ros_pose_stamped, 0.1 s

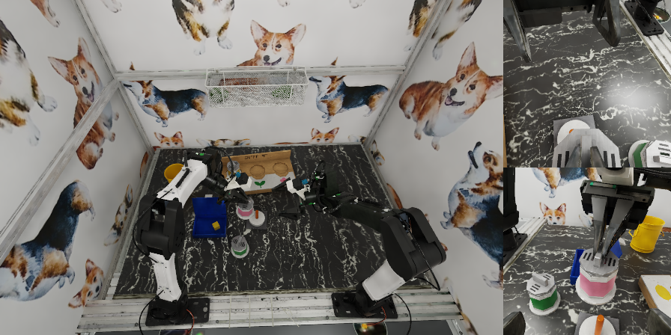R 297 -33 188, -5 99 -16, 100 6 8, 90. L 312 77 178, -23 -80 -56, -97 26 2, 8. Camera -119 58 878, 64 -1 -77, -3 -100 -1
right_pose: {position: {x: 0.2973, y: -0.0329, z: 0.1878}, orientation: {x: -0.502, y: -0.570, z: -0.467, w: 0.452}}
right_gripper: {position: 0.0901}
left_pose: {position: {x: 0.3122, y: 0.0773, z: 0.1776}, orientation: {x: 0.541, y: -0.699, z: 0.278, w: 0.377}}
left_gripper: {position: 0.0077}

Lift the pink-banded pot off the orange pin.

right_pose: {position: {x: 0.2985, y: -0.0356, z: 0.1724}, orientation: {x: -0.540, y: -0.559, z: -0.440, w: 0.450}}
right_gripper: {position: 0.0905}
left_pose: {position: {x: 0.3688, y: 0.0530, z: 0.1935}, orientation: {x: 0.604, y: -0.624, z: 0.354, w: 0.346}}
left_gripper: {position: 0.0000}
